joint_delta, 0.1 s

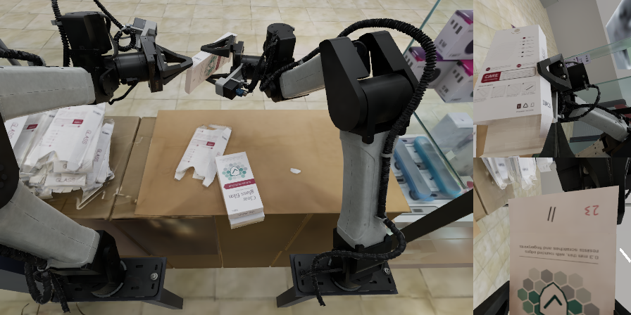R joints 16 122 76 45 -65 -90, 456 49 201, 16 99 -1, 3 1 100, 77. L joints 0 90 55 17 66 -54, 391 88 249, 40 -91 -13, -27 -25 93, 0. Camera -85 -5 555, 58 -3 -82, -2 -100 2

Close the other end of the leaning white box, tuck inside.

R492499506495497496497 L498514504489498500501
